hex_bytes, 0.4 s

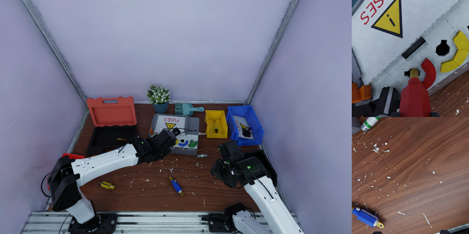R 180 709 272, -11 94 31, 82 26 -51, 49. L -73 705 430, 9 71 70, 66 49 -57, 26. Camera 877, -1 77 64, 100 1 0

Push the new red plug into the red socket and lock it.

8008008008008008007417FE80287D800800800D78
